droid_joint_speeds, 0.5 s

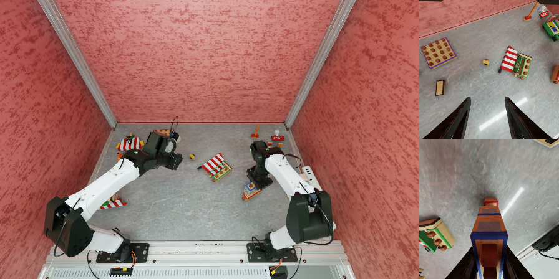R joints 10 87 66 -68 0 70, 255 -261 101, 1 0 -100, -87 -50 0, 31. L joints -30 83 70 -37 0 -4, 343 107 194, 55 -32 -77, -45 -89 5, 57. Camera -122 -36 893, 63 -1 -77, -1 -100 1

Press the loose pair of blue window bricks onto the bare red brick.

[0.00, 0.00, 0.00, 0.00, 0.00, 0.00, 0.81, 0.00, 0.00, 0.00, 0.00, 0.00, 0.00, 0.38]
